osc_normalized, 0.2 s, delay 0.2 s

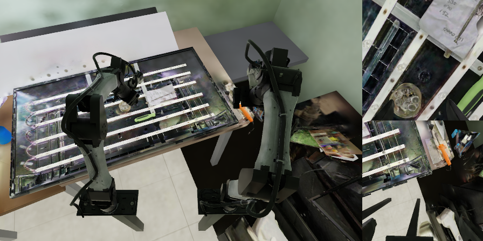R 273 -274 296, 43 0 -90, 2 -100 1, 92. L 460 187 75, 32 -15 -94, -60 -80 -7, 59. Camera -171 -22 881, 53 -3 -85, -1 -100 2

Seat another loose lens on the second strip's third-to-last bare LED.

[0.000, 0.000, 0.000, 0.000, 0.000, 0.000, -1.00, 0.008, 0.061, -0.036, -0.007, 0.016, 0.003, -0.32]
